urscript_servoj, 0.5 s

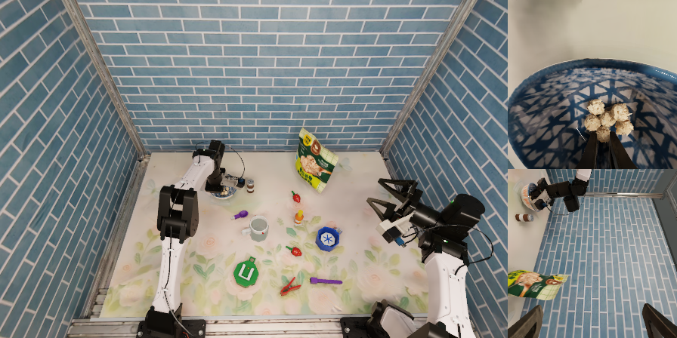R joints -31 56 44 6 -82 -99, 279 -276 333, 63 78 -2, -2 3 100, 91. L joints -12 140 122 -61 0 85, 508 198 30, 18 -5 -98, -98 11 -18, 13. Camera -112 71 916, 63 -2 -77, -2 -100 1
servoj([-0.5404, 0.9834, 0.7631, 0.1035, -1.4308, -1.7288]) # right
rq_move(0) # right
servoj([-0.2028, 2.4514, 2.1346, -1.0682, 0.0054, 1.4839]) # left
rq_move(219) # left

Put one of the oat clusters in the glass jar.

servoj([-0.2060, 2.4437, 2.3686, -1.3456, 0.0063, 1.4792]) # left
rq_move(225) # left
